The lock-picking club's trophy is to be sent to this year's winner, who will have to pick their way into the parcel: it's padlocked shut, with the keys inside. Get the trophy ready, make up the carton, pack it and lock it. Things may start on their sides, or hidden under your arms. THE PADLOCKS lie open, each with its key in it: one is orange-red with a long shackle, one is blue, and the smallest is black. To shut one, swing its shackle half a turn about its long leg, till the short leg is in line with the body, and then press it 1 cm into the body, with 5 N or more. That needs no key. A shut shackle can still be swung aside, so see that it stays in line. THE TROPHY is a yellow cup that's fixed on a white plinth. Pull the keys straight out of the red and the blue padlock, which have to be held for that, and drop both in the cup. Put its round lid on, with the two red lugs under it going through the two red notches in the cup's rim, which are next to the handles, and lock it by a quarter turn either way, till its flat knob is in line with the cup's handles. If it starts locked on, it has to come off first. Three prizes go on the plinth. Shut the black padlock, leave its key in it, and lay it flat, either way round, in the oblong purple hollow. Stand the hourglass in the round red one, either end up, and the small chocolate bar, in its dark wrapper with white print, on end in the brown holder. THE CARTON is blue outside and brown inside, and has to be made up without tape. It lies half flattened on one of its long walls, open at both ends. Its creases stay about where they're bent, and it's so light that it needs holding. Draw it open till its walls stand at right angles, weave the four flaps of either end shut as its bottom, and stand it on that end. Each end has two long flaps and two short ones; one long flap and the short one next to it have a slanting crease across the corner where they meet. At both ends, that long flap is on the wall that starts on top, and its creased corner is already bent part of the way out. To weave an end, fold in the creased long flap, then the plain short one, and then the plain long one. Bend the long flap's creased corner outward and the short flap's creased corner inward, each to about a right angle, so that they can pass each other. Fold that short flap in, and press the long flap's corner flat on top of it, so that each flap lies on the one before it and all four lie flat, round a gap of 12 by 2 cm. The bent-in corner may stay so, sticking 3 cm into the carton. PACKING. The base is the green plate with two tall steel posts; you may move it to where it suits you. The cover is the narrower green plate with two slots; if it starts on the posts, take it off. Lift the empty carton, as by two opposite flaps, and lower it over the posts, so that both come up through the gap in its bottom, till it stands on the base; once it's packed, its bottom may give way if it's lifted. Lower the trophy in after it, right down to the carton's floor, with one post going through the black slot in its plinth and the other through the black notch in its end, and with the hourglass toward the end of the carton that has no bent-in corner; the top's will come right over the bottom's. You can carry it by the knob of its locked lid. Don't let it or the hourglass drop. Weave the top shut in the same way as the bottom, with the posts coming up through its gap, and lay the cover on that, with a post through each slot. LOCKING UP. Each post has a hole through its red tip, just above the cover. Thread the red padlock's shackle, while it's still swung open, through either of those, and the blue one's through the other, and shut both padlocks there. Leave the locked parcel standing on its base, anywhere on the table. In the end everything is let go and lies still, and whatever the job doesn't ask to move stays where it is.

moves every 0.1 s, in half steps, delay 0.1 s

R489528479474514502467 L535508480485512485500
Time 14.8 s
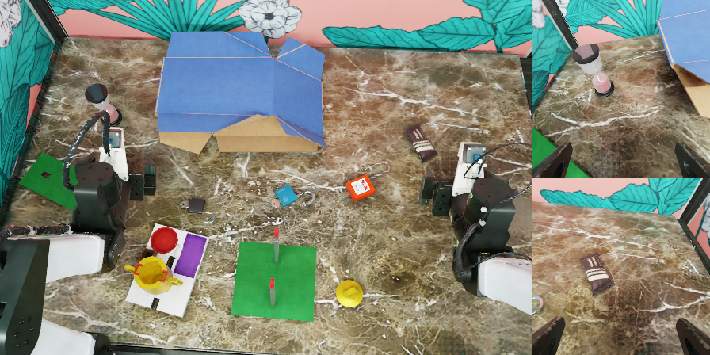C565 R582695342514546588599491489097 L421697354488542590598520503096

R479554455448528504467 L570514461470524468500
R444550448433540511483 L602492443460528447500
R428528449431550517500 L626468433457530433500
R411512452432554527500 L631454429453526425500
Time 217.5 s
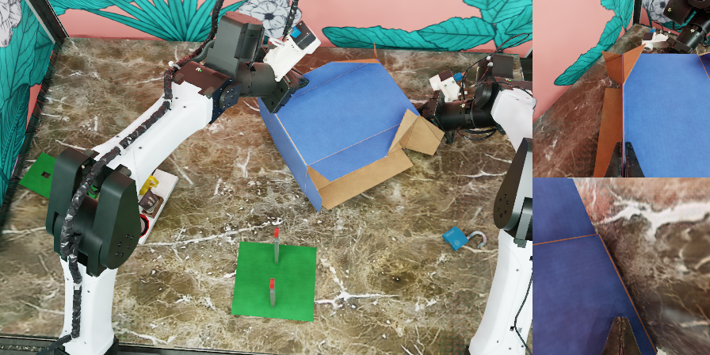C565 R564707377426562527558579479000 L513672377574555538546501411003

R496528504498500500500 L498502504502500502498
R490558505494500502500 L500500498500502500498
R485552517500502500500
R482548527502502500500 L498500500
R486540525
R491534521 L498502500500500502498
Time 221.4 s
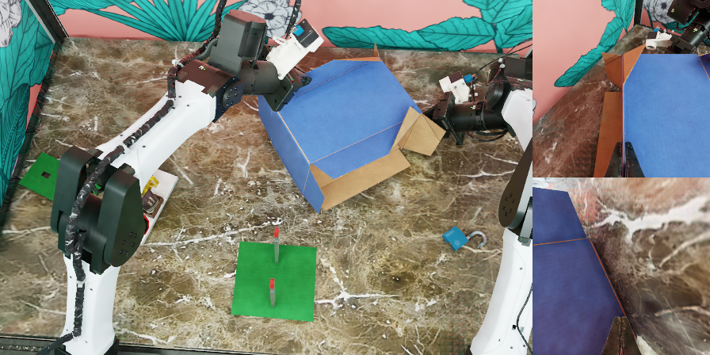C565 R569708377426562527558579478000 L514672378574555539546501411003

R508436532506506445500
R513404547513508433500
R524378560531518424500
R539366573542524417500
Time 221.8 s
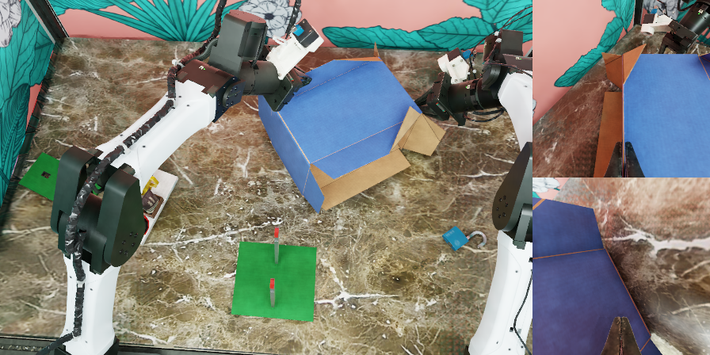C565 R568696383441574532574566485000 L514672378574555539546501411003

R548378555549536418500
R556386550557542418500
R561400518563552426500
R566402499571558429500
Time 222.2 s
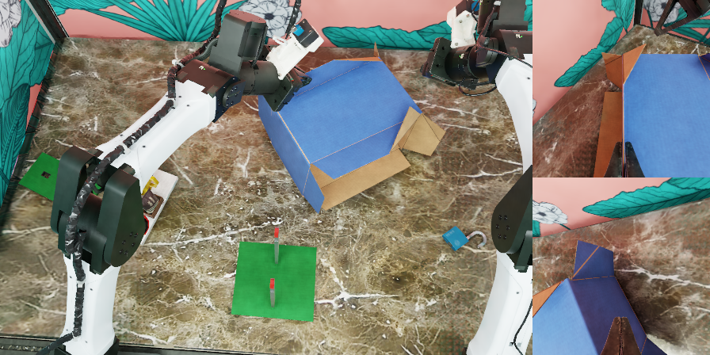C565 R568675387473579555592538491000 L514672378574555539546501411003

R568428461574562441500
R566436439579562449500
R558470416572556463500
R550492408564550474500
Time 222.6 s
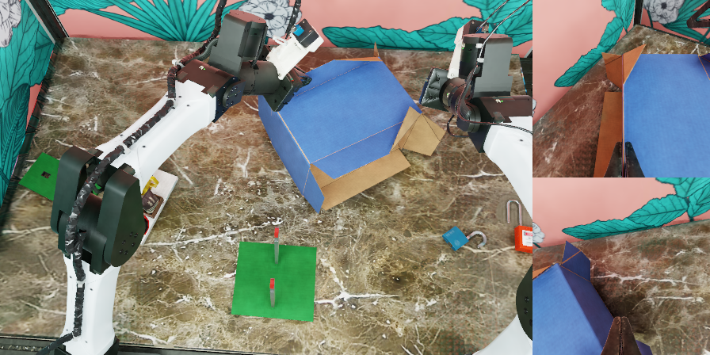C565 R572670372506566575597514480000 L514672378574555539546501411003

R549534461543538481500
R551568515523528486500
R545556539517522491500
R536552524512518493500
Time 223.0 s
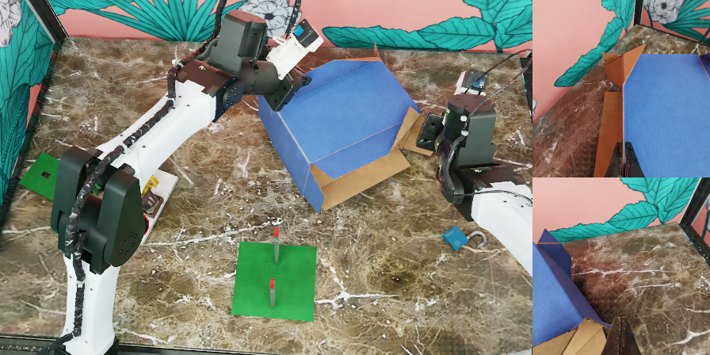C565 R575677362519555581596508472000 L514672378574555539546501411003

R516530503514516497500
R498520498514516499500
R487532489508514497500
R481542481502512498500
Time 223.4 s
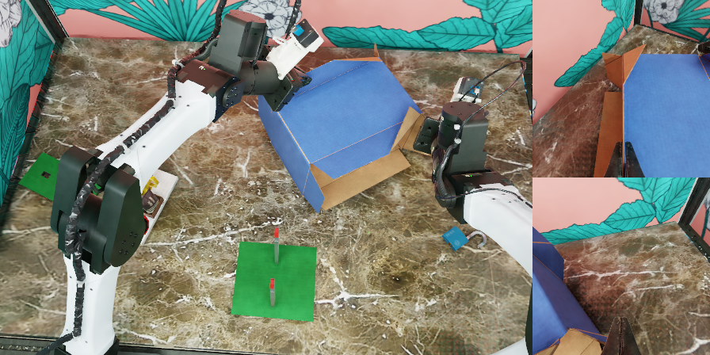C565 R575682364522551583595508470000 L514672378574555539546501411003

R475546480496508500500
R475548482494504500500
R487542487494506500500
R495542488492504501500
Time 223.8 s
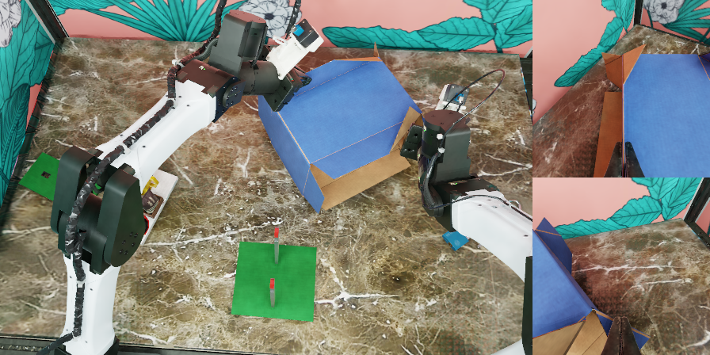C565 R570684362521551583595507471000 L514672378574555539546501411003

R515528481490504503500
R530512474490502505500
R515482455488484505500
R496448440488468503500
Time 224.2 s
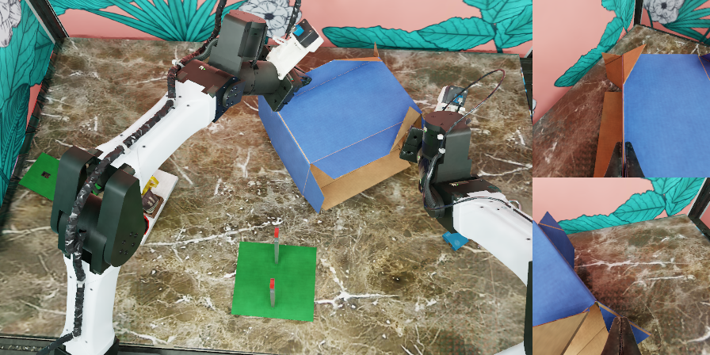C565 R570684360518554582596508474000 L514672378574555539546501411003

R455422435494452496500
R425418435497440492500
R406446438495438488500
R394464443495438488500
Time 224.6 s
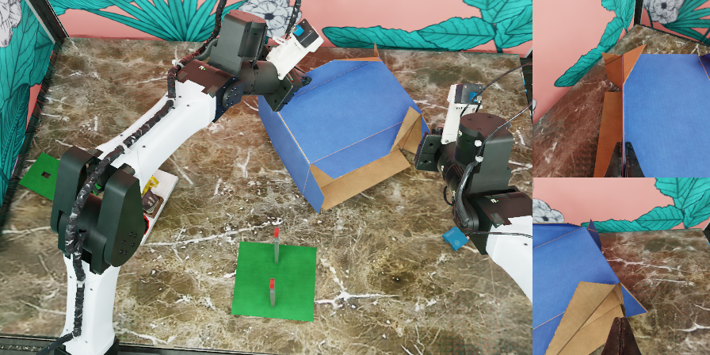C565 R564668349498554584600509497000 L514672378574555539546501411003

R384480450497442488500
R385486456501446488500
R396494469503456490500
R406502478503464490500
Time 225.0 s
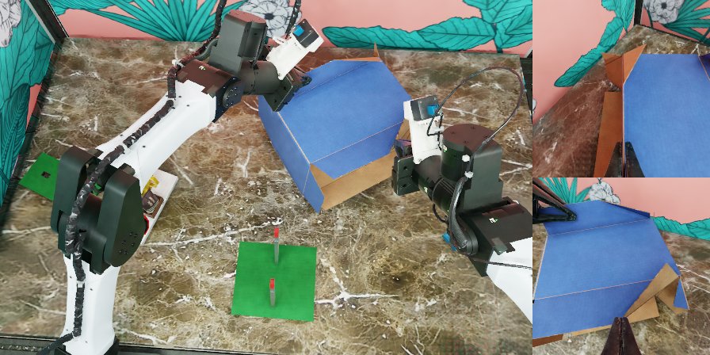C565 R545664339472556578595505531000 L514672378574555539546501411003

R441500494506480494500
R466496506506490496500
R489500511504498498500
R496504506500500498500
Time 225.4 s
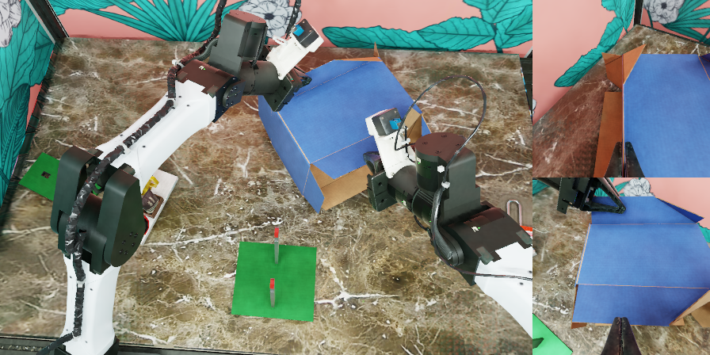C565 R534665334461557572589502546000 L514672378574555539546501411003

R501504510
R503502512
R503498516
R503496518504506500500
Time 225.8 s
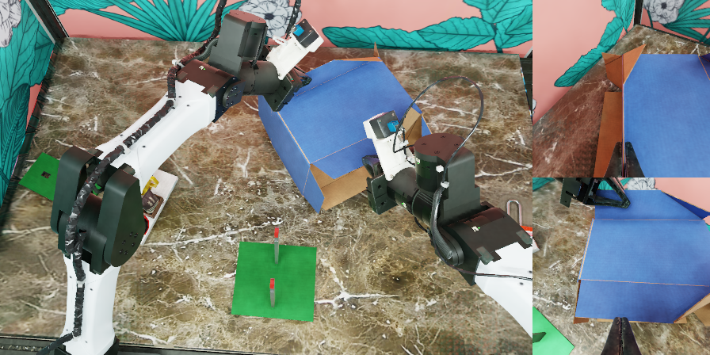C565 R533666333460559570588502548000 L514672378574555539546501411003

R503494518504506500500
R503494520504506500500
R503494520506506500500
R503492522506506500500
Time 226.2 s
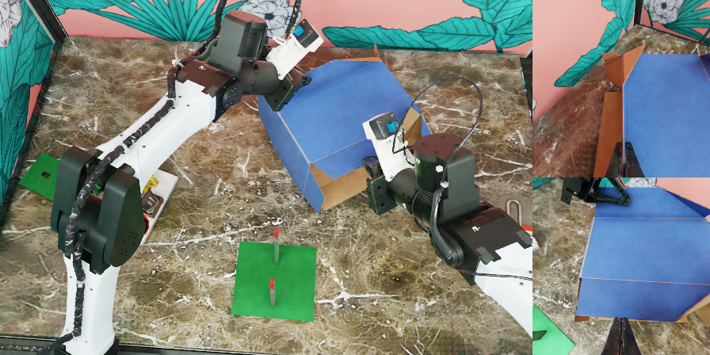C565 R533666333460560570588503548000 L514672378574555539546501411003

R503492522506508500500
R503492522506508500500
R503492522506508500500
R505492522506508500500
R505492522506508500500
R505492522506508500500
R503492522506508500500
R497496544510510501500
R490498565516514503500
R490528565516514503500
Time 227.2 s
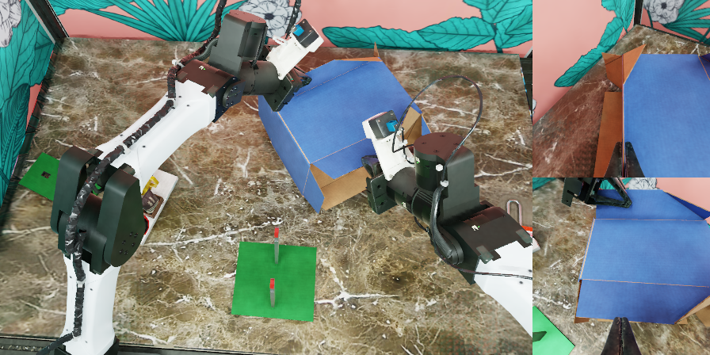C565 R533666334460559570588502548000 L514672378574555539546501411003

R496552554514516501500
R508546530519514507500
R517544511521512511500
R515550509521510511500
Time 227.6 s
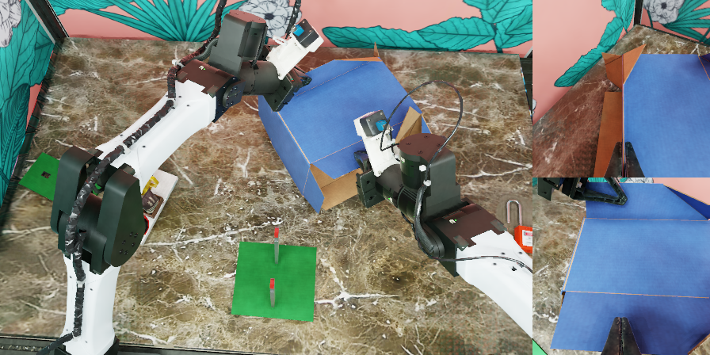C565 R532674338462556573589500546000 L514672378574555539546501411003

R509556515519510511500
R504562526517510509500
R500572534513510509500
R489554549513510509500
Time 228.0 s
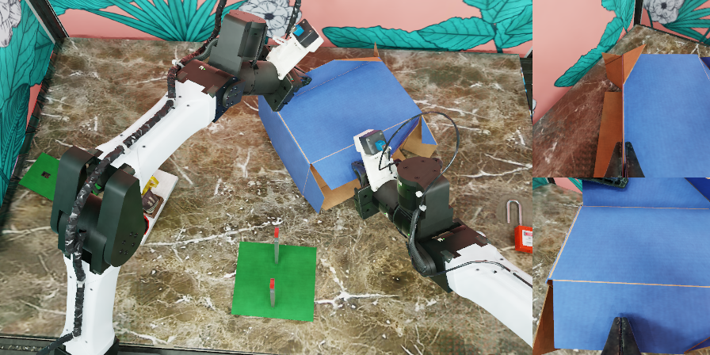C565 R532683339460550577589500546000 L514672378574555539546501411003

R480534558515508509500
R481522551510508505500
R487510547508508505500
R494500532506508504500
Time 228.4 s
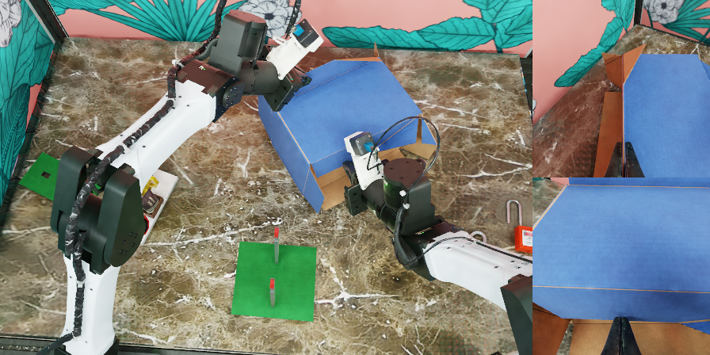C565 R529691344460549578589500546000 L514672378574555539546501411003

R498500522504508504500
R519502487498510502500
R539504457492510499500
R551492420490512497500
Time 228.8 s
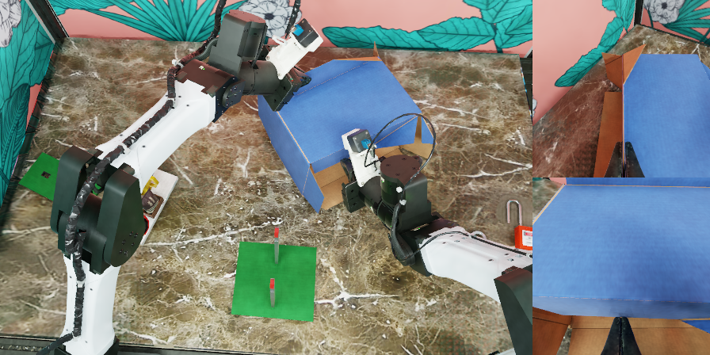C565 R529692345460549577589500546000 L514672379574555539546501411002

R555484394487512493500
R554476386487516491500
R556478384485518489500
R552476388489524489500
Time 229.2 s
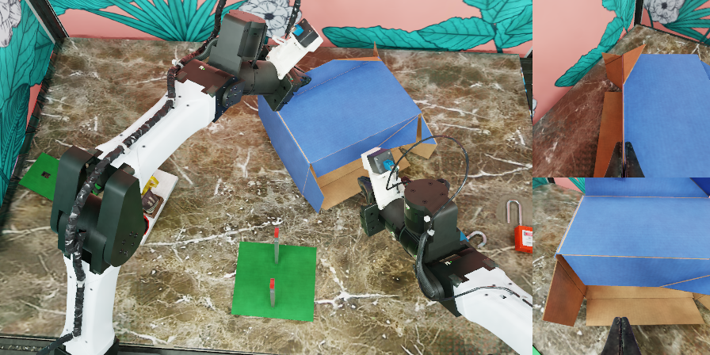C565 R535681330461548579590499544000 L514672379574555539546501411002

R555474396493530488500
R514480415502530498500
R480490435509530507500
R439534482505524514500
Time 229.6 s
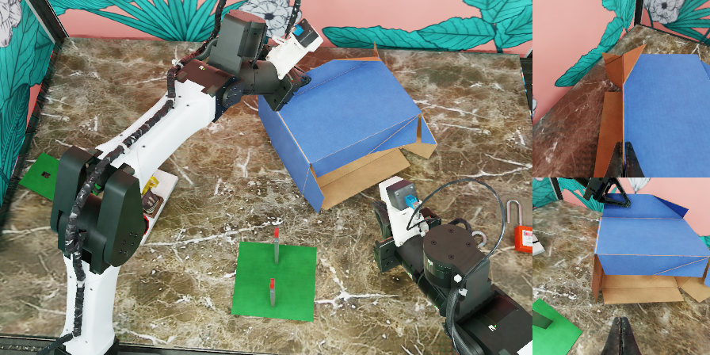C565 R534667312462541583591498542000 L514672379574555539546501411002

R423570523503524516500
R420578564503526518500
R415560576512522523500
R424546583514518525500
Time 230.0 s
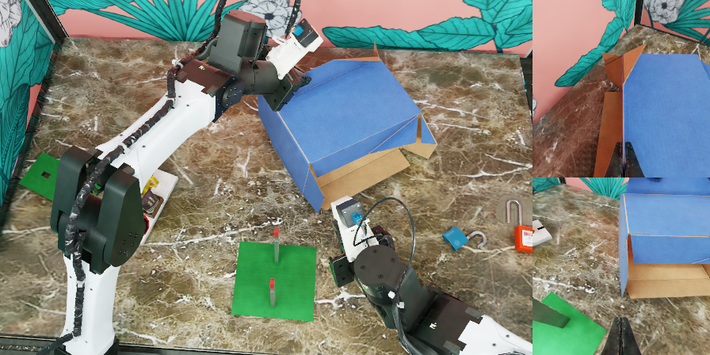C565 R520683312466549580591497541000 L514672379574555539546501411002

R428540589516518525500
R448530592513510521500
R468526588511504517500
R514508563509496515500
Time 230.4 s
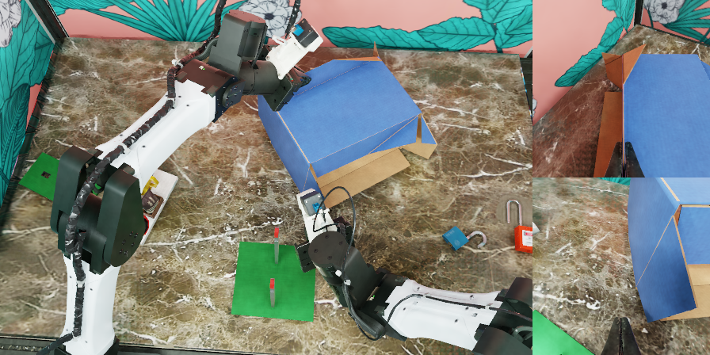C565 R510698322467550580592499539000 L514672379574555539546501411002

R540498533507486512500
R554506524503478508500
R556522522498474502500
R538508552504476500500
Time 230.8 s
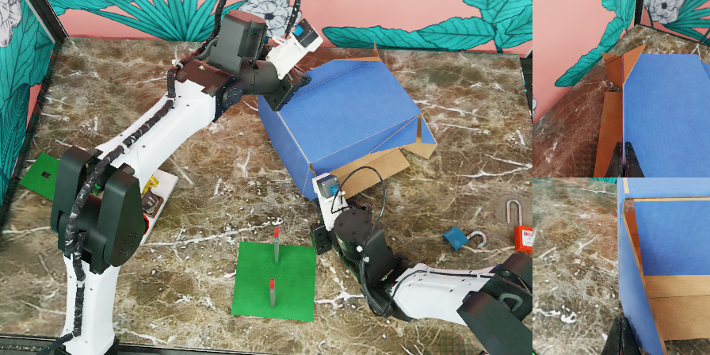C565 R517700329461549578590503543000 L514672379574555539546501411002

R523496573508478499500
R511494573510486497500
R505490566510494497500
R503494540508500497500
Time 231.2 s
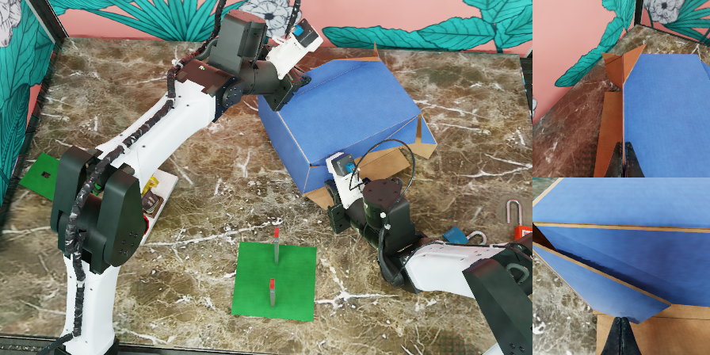C565 R521700339454549574586503551000 L514672379574555539546501411002

R506496528508504497500
R507496522508506499500
R507496522508506499500
R501490516508504501500
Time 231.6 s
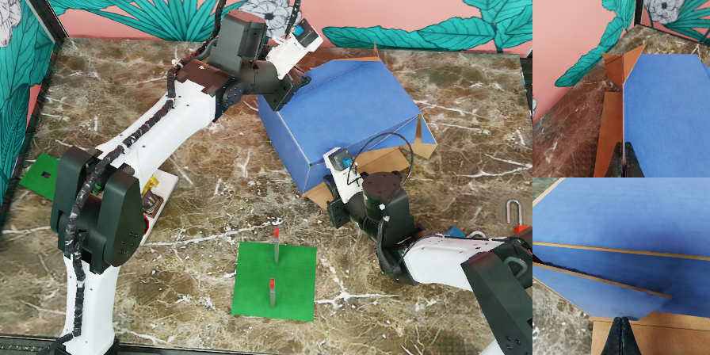C565 R521700340453549573585501553000 L514671379574555539546501411002

R495484510506500504500
R495486510506502504500
R495486510506502504500
R497486512508502503500
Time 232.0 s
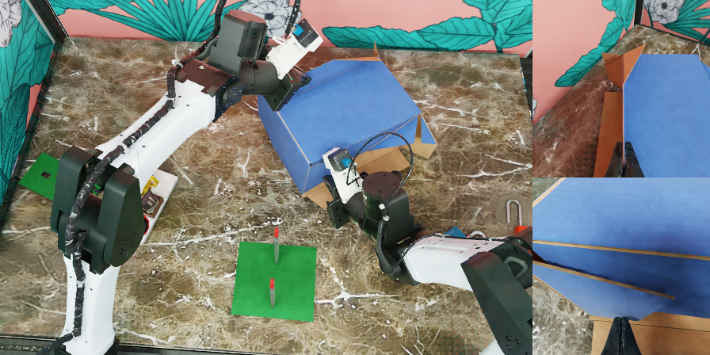C565 R521700340453549573584501554000 L514671379574555539546501411002

R501484512508504503500
R501484512508504503500
R499486512506504504500
R501484514506504504500
R501484514506504504500
R501486512508504503500
R499484512508504503500
R501484512508504503500
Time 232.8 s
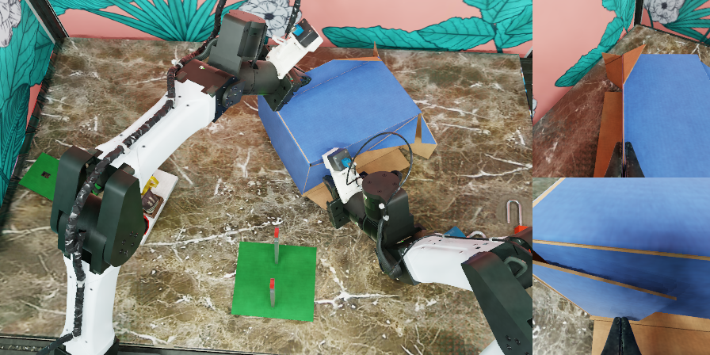C565 R521700340453550573584501554000 L514671379574555539546501411002

R501484514508504503500
R501484514508504503500
R517484489504506504500
R536482465500508504500
R557466448506508506500
R570464441510506505500
R586494464514510505500
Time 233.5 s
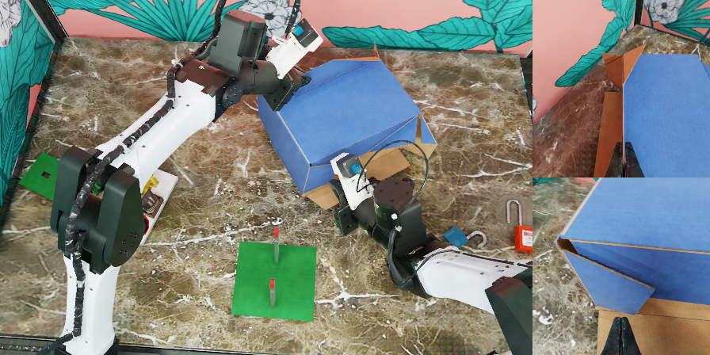C565 R525694335452546574584501554000 L514671379574555539546501411002

R593524486516512505500
R587574510508516501500
R578598523504516500500
R536594532496512496500
